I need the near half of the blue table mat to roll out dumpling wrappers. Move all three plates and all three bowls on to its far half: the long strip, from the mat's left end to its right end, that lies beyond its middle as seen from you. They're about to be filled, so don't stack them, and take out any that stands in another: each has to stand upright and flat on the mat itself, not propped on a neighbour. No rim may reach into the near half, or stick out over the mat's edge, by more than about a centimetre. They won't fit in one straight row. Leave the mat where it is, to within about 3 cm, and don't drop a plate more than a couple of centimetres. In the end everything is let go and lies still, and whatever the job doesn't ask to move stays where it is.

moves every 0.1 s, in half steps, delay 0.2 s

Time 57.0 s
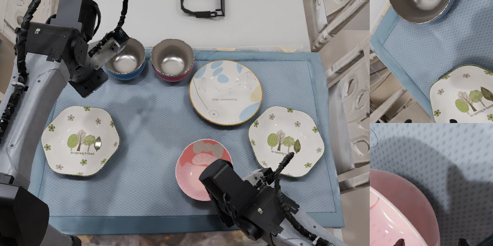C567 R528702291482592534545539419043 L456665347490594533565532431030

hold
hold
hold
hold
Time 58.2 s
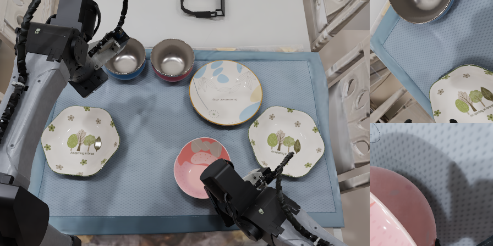C567 R527701291480592535545540420004 L456665347490594533565532431030

R507506493
R507504493
R506486491497498496498
R508470488495498495498
R487442515500498500498
R459418549507498507498
R436424578512498510498
R426438592513500512498
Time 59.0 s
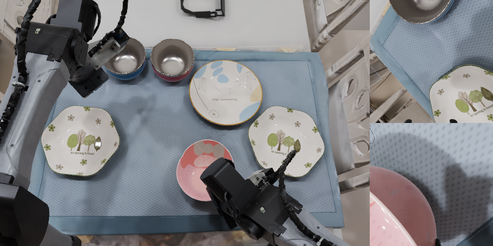C567 R526696292483593531547535419004 L456665347490594533565532431030

R435458584512500510498
R431464585513500512498
R425464594514500511498
R428466592514500511498
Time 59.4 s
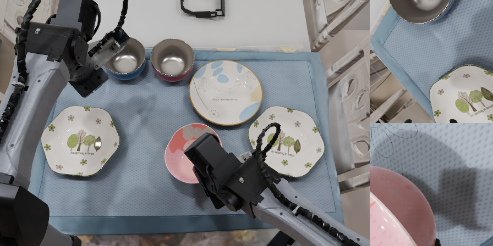C567 R520694300485595528547532418004 L456665347490594533565532431030

R427468594515500513498
R427466596515500513498
R428466592515500513498
R425468594515500513498
